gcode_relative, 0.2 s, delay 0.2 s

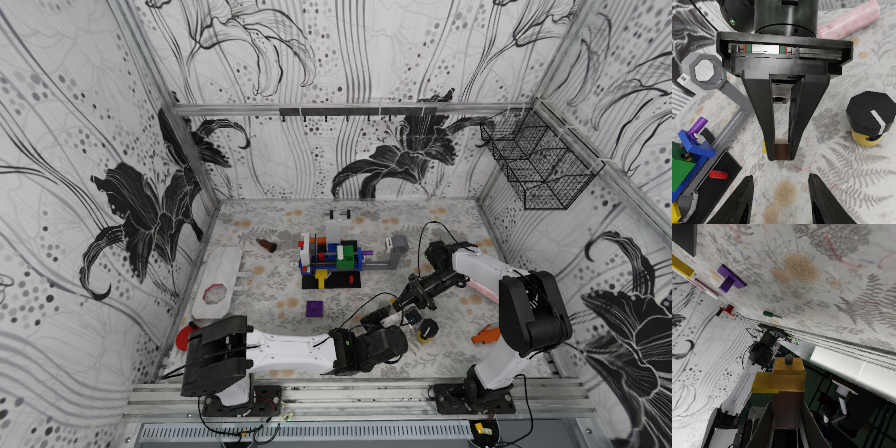R 208 -120 128, -31 80 -51, -66 -56 -49, 17. L 170 -91 152, 70 -51 -50, -71 -57 -42, 39. Camera -129 58 895, 64 0 -77, -1 -100 -1

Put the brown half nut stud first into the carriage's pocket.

T1 G91 G1 X6.7 Y4.6 Z-1.5 A0.3 B-8.2 C0.5 S0.0
T2 G91 G1 X0.0 Y0.0 Z0.0 A0.0 B0.0 C0.0 S39.5
